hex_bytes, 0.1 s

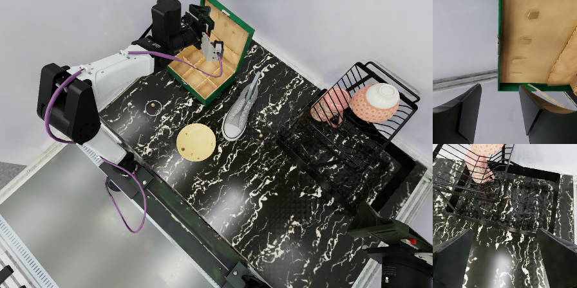R 332 417 -48, 47 34 81, 86 2 -51, 84. L -31 523 544, 72 29 63, -17 95 -24, 48. Camera 763, 0 97 24, 100 0 0

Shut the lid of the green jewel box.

8008008008008008000007FA80B8138008008006D9
